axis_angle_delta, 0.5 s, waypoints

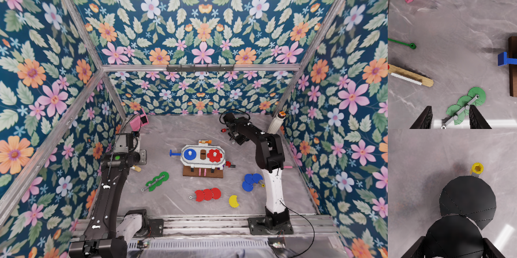R 482 -244 47, 26 -42 -87, -81 -59 4, 59. L 269 314 212, 57 0 -82, 0 -100 0, 41. Camera -119 62 883, 64 -1 -77, -1 -100 0

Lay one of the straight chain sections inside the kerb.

right position: 1.2 6.8 8.9; rotation: 0.03 -0.03 1.00 38.1; gripper: 5.2
left position: 0.0 0.0 0.0; gripper: 4.2
